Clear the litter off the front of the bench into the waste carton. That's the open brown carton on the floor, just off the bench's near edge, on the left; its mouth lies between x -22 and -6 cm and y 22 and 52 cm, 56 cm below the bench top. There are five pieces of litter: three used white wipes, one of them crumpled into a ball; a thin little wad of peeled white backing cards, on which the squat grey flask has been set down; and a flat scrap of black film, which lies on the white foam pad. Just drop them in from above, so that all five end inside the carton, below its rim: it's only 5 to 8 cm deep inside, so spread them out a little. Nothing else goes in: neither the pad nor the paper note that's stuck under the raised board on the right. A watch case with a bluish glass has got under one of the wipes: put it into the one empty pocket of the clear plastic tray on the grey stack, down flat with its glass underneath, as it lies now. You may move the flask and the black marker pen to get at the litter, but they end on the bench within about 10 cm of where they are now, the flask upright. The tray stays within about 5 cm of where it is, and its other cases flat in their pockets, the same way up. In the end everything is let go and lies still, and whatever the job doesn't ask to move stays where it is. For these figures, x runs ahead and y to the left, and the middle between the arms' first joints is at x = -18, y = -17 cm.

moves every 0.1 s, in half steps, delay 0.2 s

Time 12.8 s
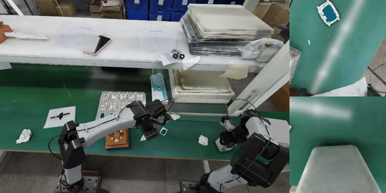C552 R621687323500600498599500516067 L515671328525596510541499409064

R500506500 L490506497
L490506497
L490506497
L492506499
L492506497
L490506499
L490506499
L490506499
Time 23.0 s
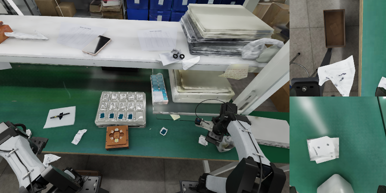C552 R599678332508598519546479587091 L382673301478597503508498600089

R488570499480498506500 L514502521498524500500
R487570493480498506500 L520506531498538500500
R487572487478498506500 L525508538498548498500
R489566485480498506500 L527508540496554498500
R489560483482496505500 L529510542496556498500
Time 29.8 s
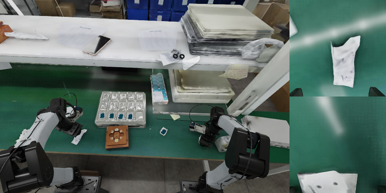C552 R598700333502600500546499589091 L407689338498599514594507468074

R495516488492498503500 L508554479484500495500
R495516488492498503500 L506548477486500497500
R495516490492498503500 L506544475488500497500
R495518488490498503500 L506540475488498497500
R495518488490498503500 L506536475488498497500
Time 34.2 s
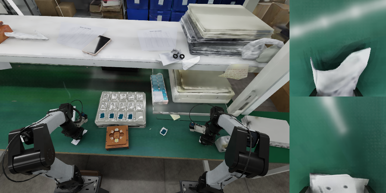C552 R597699330500600495546504589060 L409702333502600500594498467036

R462418529521484492490 L452402504529498510490
R461450515512486495490 L458430495521502506490
R467460511508488497490 L465444495517504507490
R475460514512492497490 L470446500517504507490
R481460517514492497490 L476448502516504505490
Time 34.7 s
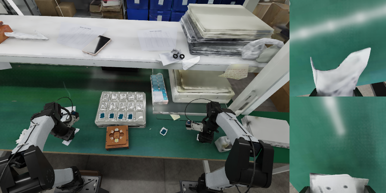C552 R589687330501600498536502593060 L404688328499600509595504470036

R489464515512496497490 L481454510514504505490
R497472514510498497490 L487466515512504503490
R501480514508500497490 L493474517510504503490
R501484512506500498490 L495480514506502502490
R501488512 L497486514
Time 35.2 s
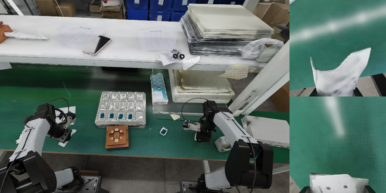C552 R585686330501600498532502595059 L402685326498599511595505468036

R501490510502498500490 L499492514502502500490
R501492510 L499492512
R501492512 L497490512
R501488512 L497484512506500502490
R501486512 L497484512506500502490
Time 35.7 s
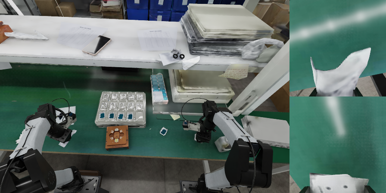C552 R585686330501600497532503595059 L402687326499600509595504468036

R501486514506500500490 L495484512506500502490
R501486514506500500490 L495484512506500502490
R501486512 L497484514506500502490
R501486512 L497484514506500502490
R501486512 L497484512506500502490
R501486512 L497484512506500502490
R501486512 L495484512506500502490
R501488512 L495484512506500502490
R501490508 L497484514506500504490
R500494504 L497484514506500502490
R500494502 L497484512506500502490
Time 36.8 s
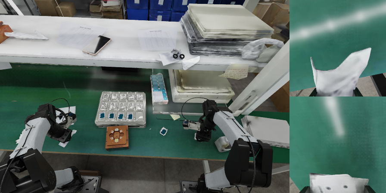C552 R585685331501600498532502595059 L402687326500600509595503468036

R500494502 L495484512506500502490
R500494502 L495482514506500504490
R500496502 L497482514506500504490
R500496502 L497484512506500502490
R500496502 L495484512506500502490
R500496502 L495482514506500504490
R500496502 L497482514506500504490
R500496502 L497484512506500502490
R500496502 L495484512506500502490
R484496499502494500490 L484478503506486504490
R468496496502490500490 L473474492506472506490
R443496494502482500490 L467470484506458506490
R431496493500478500490 L462466481506448506490
R423500492500474500490 L460466479506444506490
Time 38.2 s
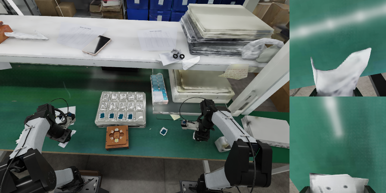C552 R582685332501600499527500596059 L401686325500600509596503474035

R423502494498474500490 L458466479507442508490
R425506494498476498490 L456464479507442508490
R425510496496476498490 L456464479507442508490
R425512494494476498490 L454462481507442508490
R425512496494476496490 L455460483507440510490
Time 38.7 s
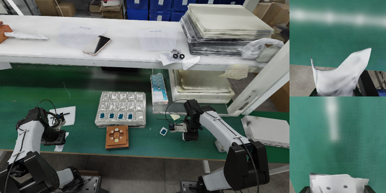C552 R565684331501600500506500600059 L397685319499600507600501507035

R425510496496476498490 L453458486507440512490
R425510496496476498490 L453458484507440512490
R427510494496476496490 L450460482505440510490
R425512494496474496490 L450462482505442510490
R427512494496474496490 L452464482503442510490
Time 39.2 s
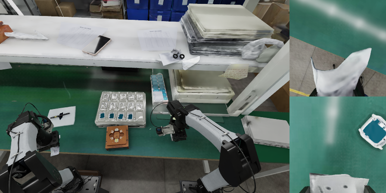C552 R549684331502600500486500599059 L392683314498600504591500541035

R431512495496474496490 L454468479503442508490
R431512495496474496490 L452470478500442506490
R429512495496472496490 L452472478500442506490
R427516496498470496490 L452472478499442508490
R425518496498470496490 L452472478499442508490
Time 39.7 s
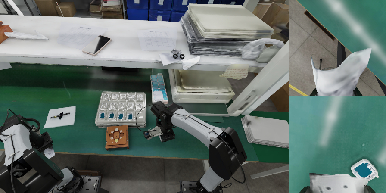C552 R532683331502600500468500595059 L386682310498600502571500570035

R433534495498472496490 L452468476501442508490
R442546496498474496490 L450468474501440510490
R469566494496480496490 L452466476501442510490
R486572497498486496490 L454466477501446510490
R505560492496492494490 L461470483501458510490
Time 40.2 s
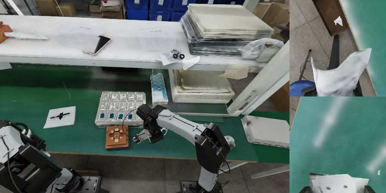C552 R518687330502600500452501588059 L380680306500600500542500591035

R515562483491494491490 L461468483501458510490
R513564483493494492490 L460466481501454510490
R513558485493494492490 L456464479503450512490
R517550483491494491490 L458466481503454512490
R515542485493496492490 L463468485503460510490
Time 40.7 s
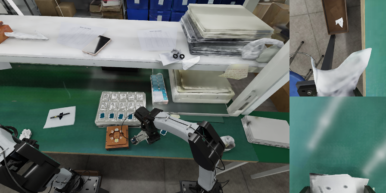C552 R515694332499600503450497587059 L375679302500600499515501599035

R513538485493496492490 L471472490503472510490
R515536485493496492490 L473472492503474510490
R513536485493496492490 L471470492503474510490
R513538485493496492490 L469468490503472510490
R513540485493496492490 L469470488503470510490
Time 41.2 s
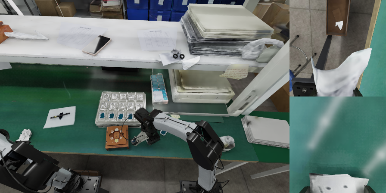C552 R515695332499600503450497587059 L371677300499600500495500600035

R515540483493496492490 L473472492503476510490
R515536483493496492490 L478474496503484508490
R515534483493496492490 L480474498501490508490
R515534483493496492490 L482476499501494508490
R515532483493496492490 L482476499503494510490
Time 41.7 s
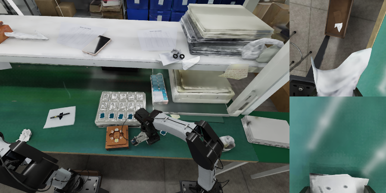C552 R515696332499600503450497587059 L369676298498600500483500599035

R515532483493496492490 L482476499503494510490
R515532483493496492490 L484476497501496508490
R515532483493496492490 L484476497501496508490
R515532485493496492490 L482476499501496508490
R515532485493496492490 L482476499501496510490
R515532485493496492490 L482476499503496510490
R513530485493496492490 L482474497501496510490
R515530485493496492490 L484476497501496508490
R511526487493496492490 L484476497501496508490
R509522487496496494490 L482474499503496510490
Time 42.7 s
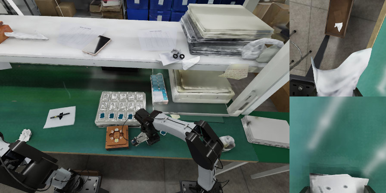C552 R515697331500600502450498586059 L369676298499600500482500598035

R509520489496496494490 L482474499503496510490
R509518489496496494490 L482476499503496510490
R509520489496496494490 L482476499501496508490
R509518489496496494490 L484476497501496508490
R509520489496496494490 L482474497503496510490
R509518489496498494490 L482474499503496510490
R509520489496498494490 L484474499501496510490
R509520489496498494490 L484474499501496508490
R509518489496498494490 L484474499503496510490
R509518489496498494490 L482474499503496510490
R509518489496496494490 L482476499503496510490
R509520489496496494526 L484476499501496510526
R509520489496498494526 L484476499501496508526
R509518489496498494521 L484476499501496508521
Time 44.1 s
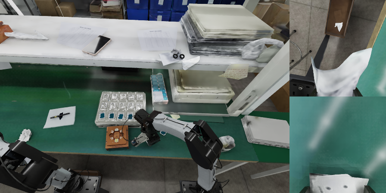C552 R515698331500600502449499586061 L369676298499600499482500598037

R509518489496498494500 L484476499503496510500
R509520489496498494500 L482476499503496510500
R509520489496498494500 L484476499501496508500
R506492494498496498500 L485480519503498508500
R500464500502496500500 L485484539505500510500
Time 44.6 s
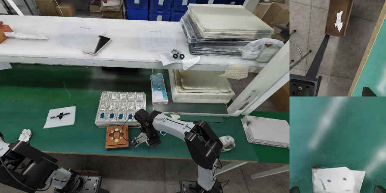C552 R515698331500600502449499586084 L369676298499600499482500598060

R500436504502500504500 L488486557505498508500
R495408512507504510500 L487486569507496510500
R495392516509508513500 L488486573509492509500
R506402524509520517500 L488488581509490509500
R518420527506532520500 L489488589509488509500
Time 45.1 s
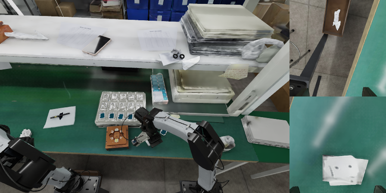C552 R517691330502600499449502586084 L370678306500600500483500599060

R526446524503532516500 L488486573509488509500
R528462522501536516500 L490486575509486509500
R525470518501540516500 L488486583509486509500
R527478510499536512500 L488486573509490507500
R529484510499538514500 L490488575509488507500
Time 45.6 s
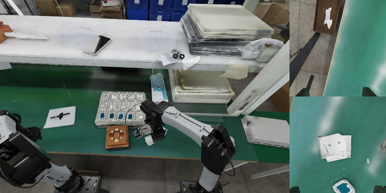C552 R520680333494600502463496593084 L371680320499600502481498598060

R531490510499540516500 L490488583511488507500
R529492508499536514500 L490484577511490509500
R529490510499538514500 L492486579511490507500
R529492512501540516500 L490486585511488507500
R529494510501536512500 L490486577511490507500
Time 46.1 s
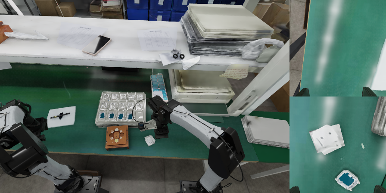C552 R524677336486599505484493599084 L372683334499600504477496597060

R531494508501538512500 L494490579510490505500
R531494510501540514500 L493488587511490507500
R529494508501536514500 L492486579511492507500
R531494510501538514500 L496488581511492507500
R531494512503542514500 L495488587511490507500
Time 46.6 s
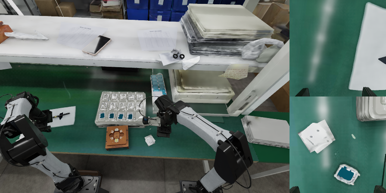C552 R528677338480597511506490599084 L372685348498600506474493596060

R529496508503536512500 L492486579511492507500
R531496510503538512500 L494490581508490505500
R533496512505540512500 L492488583510490505500
R533498512505538510500 L494486577509492507500
R531496510505536508500 L499488568508492505500
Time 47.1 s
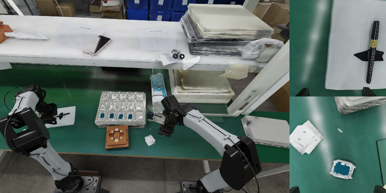C552 R532676341476595519528488595084 L373688361497600509471491595060

R531498510505532508500 L497486562508492505500
R531498510504530506500 L494486559506494506500
R531500508504528504500 L496486550506494506500
R527500506504524504500 L495484542506496506500
R524500504502520502500 L494482533504496506500
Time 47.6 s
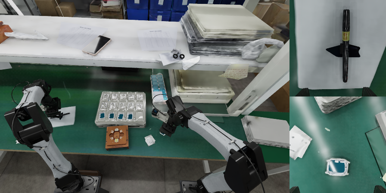C552 R535675343474593526544488589084 L373689372496599511468488594060

R518506503500514498500 L490478523504496506500
R514510501498508496500 L487478515504496506500
R510516499498506496500 L483476511505496508500
R508520497496502496500 L481476510505494508500
R506524496496502494500 L477474508505494508500
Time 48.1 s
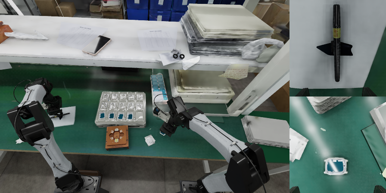C552 R536675343474593528550488586084 L373690375496599511467488594060

R506524496496502494500 L479474508505494508500
R508524497496504494500 L481474510505496508500
R508520497496504494500 L481474510505496508500
R508520497496502496500 L481474510505496508500
R508518497 L481474510505496508500
R508518497 L481474510505496508500
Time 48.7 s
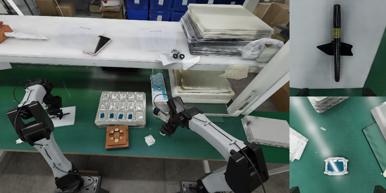C552 R536676343475593527550489586084 L373690375496599511466488593060

R508518497 L483480507505498508500
R508518497 L488488501
R508518497 L492494499
R508518497 L494494496
R508516497 L494494496
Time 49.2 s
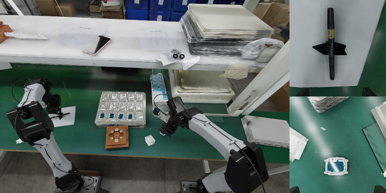C552 R536676343475593527550489586084 L372687376494599513466486593060

R506510498 L494494496
R504504500 L494494496
L494494498
L494494496
L494494498
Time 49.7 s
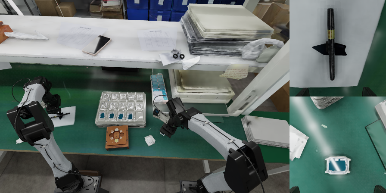C552 R536678342476594525550490586084 L372687376494599513466486593060

L494494498
L494494496
R503528508496504494492 L496510498498500500476
R503552516487506491492 L498526500496502498476
R505578514481506489500 L498544500492502497488
R503574512481506489500 L500556502490502497500
R503558512487506493500 L500556502490502497500
R503534512492506495500 L500538502494502498500
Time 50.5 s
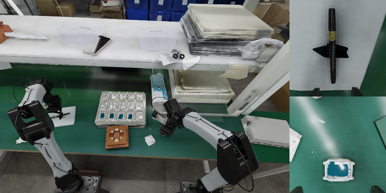C552 R536688343481597518550494586077 L372691376495599510466489593036

R501524512496504496500 L500534502494504498500
R501522510496504498500 L500534502494504498500
R501516512 L500532502494502498500
R501514508498504498500 L500528502494502498500
R501512508498504498500 L498522504
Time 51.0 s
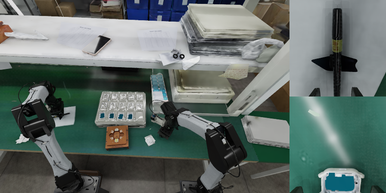C552 R537698343485598511551498586077 L372699376498600505466495594036

R503508508 L498516506
R501506508498502498500 L500516504496504500500
R501506508 L500520504
R501504508 L500518502
R501510508498502498500 L502518500496502498500
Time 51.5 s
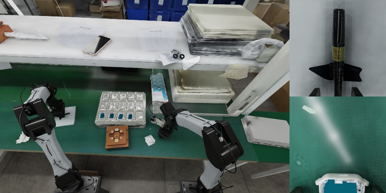C552 R537700343487599508551500586077 L372702376499600503466497594036

R500514506 L502520502
R501514508 L502518502496502498500
R500514506 L502518500
R500514506 L502518500
R500514506 L502518500
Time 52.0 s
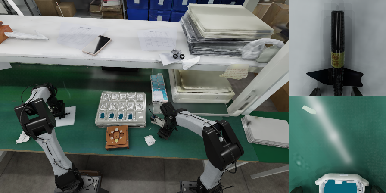C552 R537700343487599508551500586077 L372704376500600502466498594036

R500514506 L502518500
R500514506 L502518500
R500514506 L502516500
R500514506 L502516500
R500514506 L502516500
R500514506 L502516500
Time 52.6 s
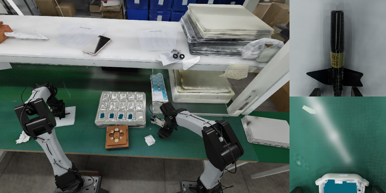C552 R537700343487599508551500586077 L372704376500600501466499594035

R500514506 L502516500
R500514506 L502516500
R500514506 L502516500
R500514506 L502516498
R500514506496502498460 L502516498498502500464
R500514506496502498460 L502516498498502500464
R502514504496502498460 L505516490492502499488
R504514504496502496460 L507516485492502499492
R504514502496502496460 L505516488494502498492
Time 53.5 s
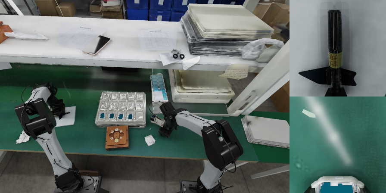C552 R536700344486599509551500586050 L372704378499600504466496594008

R504514504496502496460 L505516486492502499492
R504480504500502500490 L507496487494502498492
R502448506506502502490 L505474490494502498492
R503400508510502505490 L503442488498504500492
R499354518519502509490 L500410494504504504492
R479338536527498514490 L496418478509508507492
